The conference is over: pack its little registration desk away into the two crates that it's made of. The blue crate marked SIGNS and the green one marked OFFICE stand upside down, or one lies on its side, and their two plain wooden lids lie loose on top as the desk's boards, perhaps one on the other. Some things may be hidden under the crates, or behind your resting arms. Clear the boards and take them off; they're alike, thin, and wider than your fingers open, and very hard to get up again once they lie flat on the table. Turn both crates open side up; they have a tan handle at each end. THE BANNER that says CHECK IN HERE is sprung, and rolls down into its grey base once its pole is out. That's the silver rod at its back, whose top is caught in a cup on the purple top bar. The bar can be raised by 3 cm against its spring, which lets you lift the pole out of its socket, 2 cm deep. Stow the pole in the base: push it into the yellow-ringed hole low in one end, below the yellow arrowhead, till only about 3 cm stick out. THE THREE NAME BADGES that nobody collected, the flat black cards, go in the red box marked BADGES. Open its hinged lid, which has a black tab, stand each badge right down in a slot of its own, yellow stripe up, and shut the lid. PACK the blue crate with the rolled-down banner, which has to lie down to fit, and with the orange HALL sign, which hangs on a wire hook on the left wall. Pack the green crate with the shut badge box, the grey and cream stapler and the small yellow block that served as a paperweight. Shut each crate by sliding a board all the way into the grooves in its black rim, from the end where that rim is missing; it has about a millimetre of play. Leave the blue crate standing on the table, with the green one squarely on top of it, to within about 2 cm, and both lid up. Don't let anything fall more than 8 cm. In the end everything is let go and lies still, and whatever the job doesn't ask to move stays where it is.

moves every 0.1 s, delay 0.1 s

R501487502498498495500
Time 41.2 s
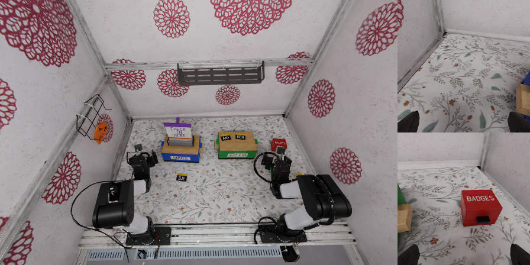C551 R600705375530527591595493471093 L415703380474534590596501528093

R502475504497496490500
R504473509495492480500
R506479514492489472500
R508496514486487467500
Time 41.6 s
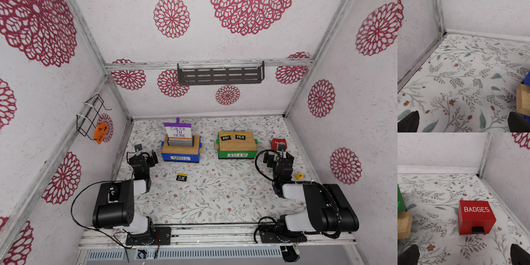C551 R602697376530524592595480475093 L415703380474534590596501528093

R507502513484485464500
R508502514485484463500
R507501514485483462500
R508500514486482462489
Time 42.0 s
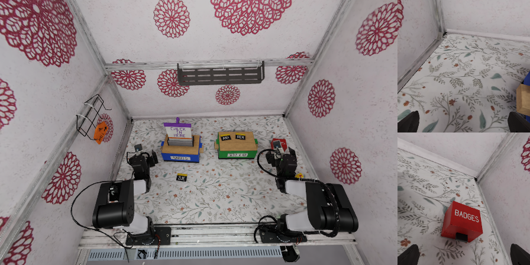C551 R606698379527529592584447492093 L415703380474534590596501528093

R508498513487482462489
R509499513487481462493
R508499512487481462500
R509500511488480462500
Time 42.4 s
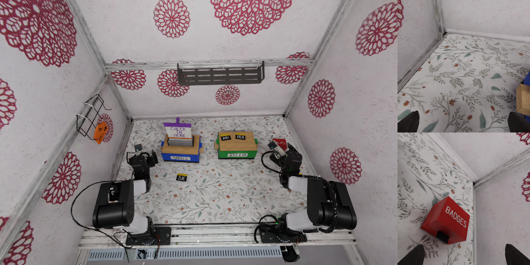C551 R610698382523532592560421513082 L415703380474534590596501528093

R510501510488480462500
R511505509488480464500
R511507508488480465500
R506524507490483473500
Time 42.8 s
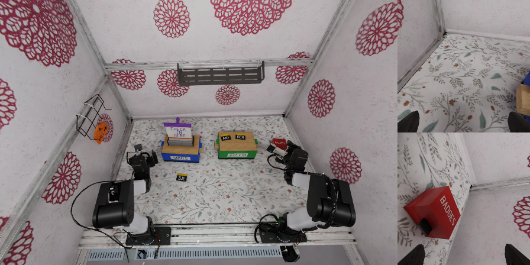C551 R615699384519536591527408530082 L415703380474534590596501528093

R502540505493487481500
R498534504496491489500
R497515503500494493500
R499491505505497495500
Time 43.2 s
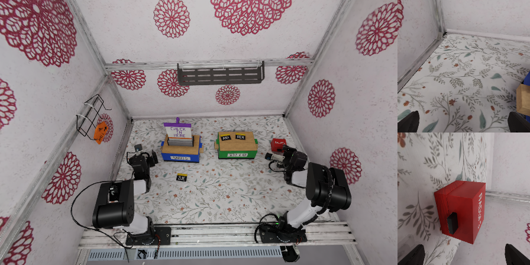C551 R615713383515544589511410542082 L415703380474534590596501528093

R500487506506498496500
R500491504504498498500
R500494503502499499500
R499496502
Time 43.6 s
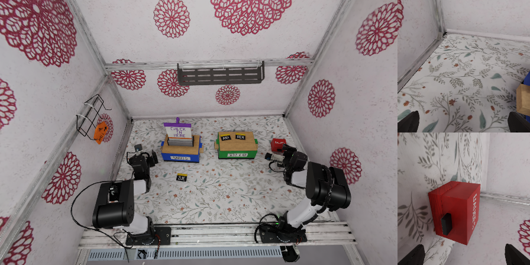C551 R615710384516540590508408539082 L415703380474534590596501528093

R499497502
R499497502
R500497501
R500497501
R500497501
R500497502
R500497501
R500497502
R500497502
R500497502
R499497502
R499497502
R500497502
R500497501
R500497501
R500497502
R500497502
R500497502
R501500509
R502503515
R502504516502499499500
R503502517
R502499516503500499500
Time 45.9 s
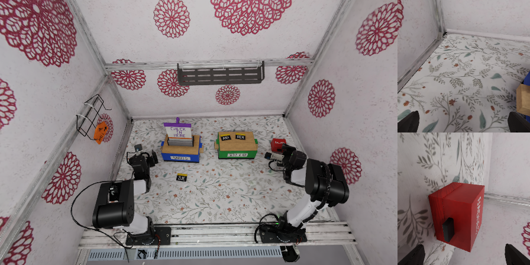C551 R616713387515540590509409540082 L415703380474534590596501528093

R502497517503500498500
R501497515503500499500
R501498513
R501498513
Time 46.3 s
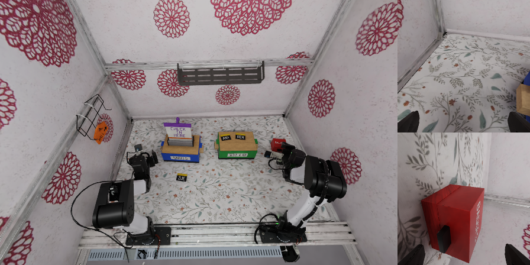C551 R617713390515539591508408538082 L415703380474534590596501528093

R501498514
R500497513
R499498510
R499500506
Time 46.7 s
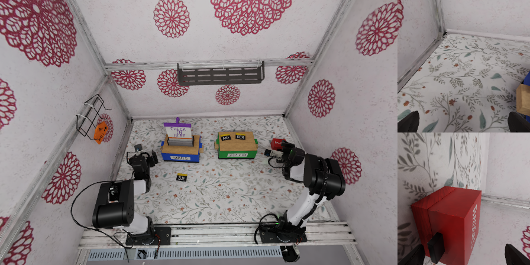C551 R617713393515538591508407537082 L415703380474534590596501528093

R499501505
R499501504
R499500504
R499500504
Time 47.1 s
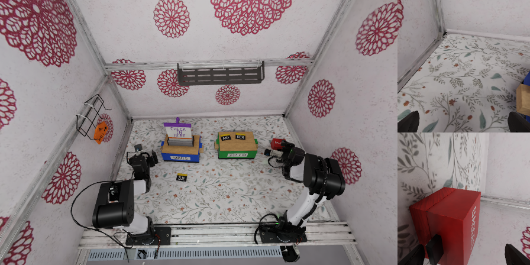C551 R617713393515538591508407537082 L415703380474534590596501528093

R499500504
R499500505
R499500504
R499500504
R499500504
R499500504
R499500504
R500500504
R500500503
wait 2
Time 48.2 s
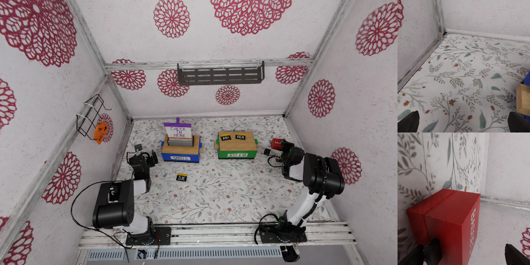C551 R617713394515538591507407537082 L415703380474534590596501528093

hold
R500494502
R501488503499500500500
R501483505498500500500
R501478505497500501500
R501476506
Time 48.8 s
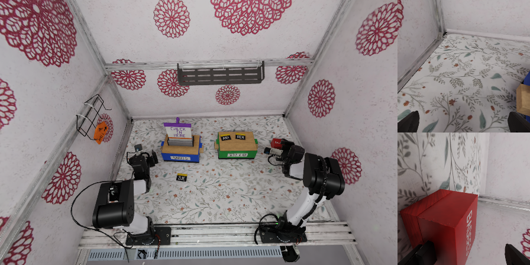C551 R618711396515540590508408539082 L415703380474534590596501528093

R501476507497500500500
R501477509
R501478509497500500500
R501479510497500500500
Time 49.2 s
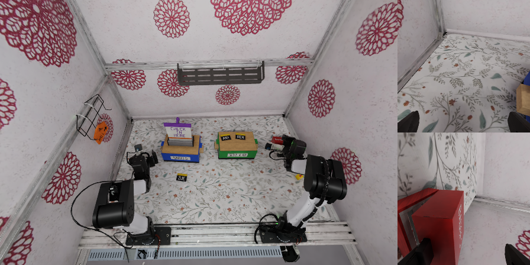C551 R618706399515543589508410542082 L415703380474534590596501528093

R501480511496500501500
R501481511496500501500
R501483512496500501500
R501486512496500501500
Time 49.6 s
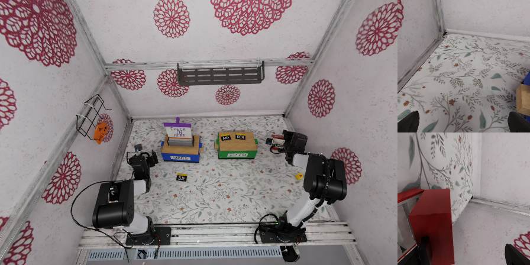C551 R619701404515545588509411544082 L415703380474534590596501528093

R501490513496500501500
R502497513495500501500
R502504514493500501500
R502508513493500502500
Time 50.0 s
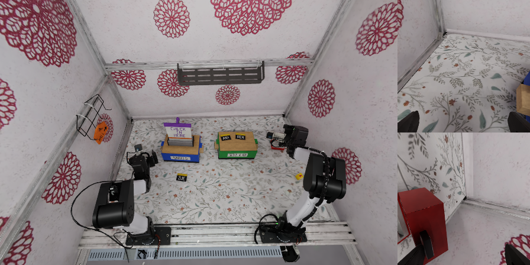C551 R620696410515546587509411546082 L415703380474534590596501528093

R502508513493500502500
R501508507494500501500
R501508506494500501500
R500510505494500501500
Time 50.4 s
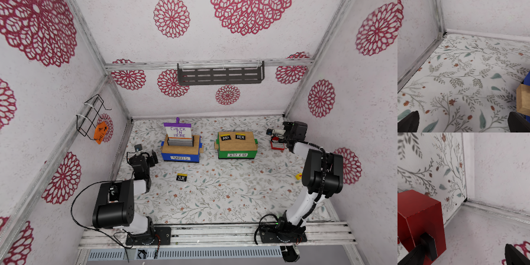C551 R621696415514549586509413548082 L415703380474534590596501528093

R501510506495500501500
R500510503495500501500
R500511502495500501500
R500512503494500501500
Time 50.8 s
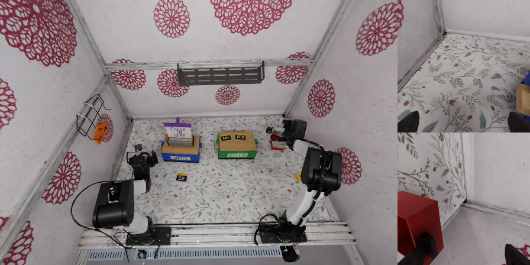C551 R621696418514550585509414549082 L415703380474534590596501528093

R500513504494500501500
R500513503494500501500
R499513499495500501500
R499512497495500501500
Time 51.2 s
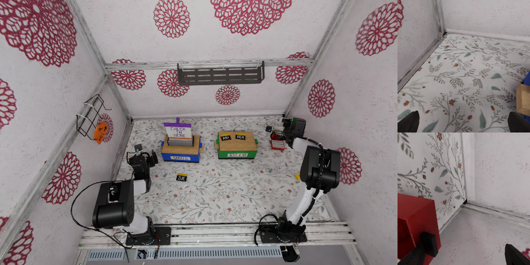C551 R622697420515551585509414550082 L415703380474534590596501528093

R499512496495500501500
R499512496495500502500
R499512496495500502500
R499512496495499501500
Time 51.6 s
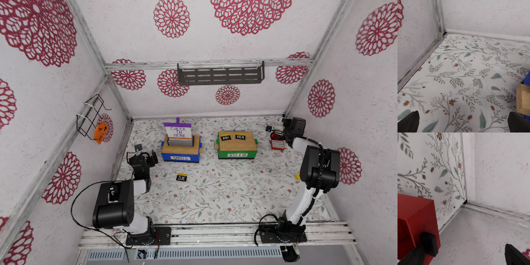C551 R622697420515551585509414550082 L415703380474534590596501528093

R499512495496500501500
R499512495496500501500
R499512495496500501500
R499512495496500501500
R499512495495500501500
R499512495496500501500
R499511495496500501500
R499511495496499501500
R499512495496500501500
R499512495496500501500
R499512495496500501500
R499511495496500501500
R499512495496500501500
R499511495496500501500
R499511495496500501500
R499512495496499501500
R499512495496500501500
R499511495496500501500
R499511495496500501500
R497501486496500501500
R495491476496500501500
R494475471496500501500
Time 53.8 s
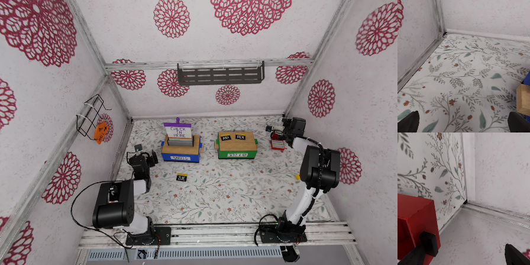C551 R621697419515552584509414551082 L415703380474534590596501528093

R494460470496500501500
R487454480498505506500
R479457487497511511500
R466471492496518519500
